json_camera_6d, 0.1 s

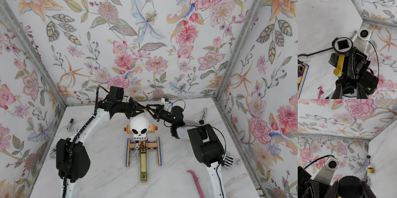R -3 52 922, -87 -39 30, -2 64 77, 32. L -32 57 858, 82 12 57, 37 -86 -36, 22. Camera 866, -2 -70 -72
{"right": {"position": [-0.003, 0.052, 0.922], "rotation": [0.489, -0.662, 0.569, -0.024, 0.641, 0.767], "gripper": 0.032}, "left": {"position": [-0.032, 0.057, 0.858], "rotation": [-0.443, -0.504, 0.742, 0.373, -0.856, -0.358], "gripper": 0.022}}

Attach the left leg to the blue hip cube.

{"right": {"position": [-0.001, 0.039, 0.899], "rotation": [0.442, -0.814, 0.377, 0.125, 0.472, 0.873], "gripper": 0.000}, "left": {"position": [-0.070, 0.053, 0.836], "rotation": [-0.426, -0.523, 0.738, 0.338, -0.849, -0.406], "gripper": 0.020}}
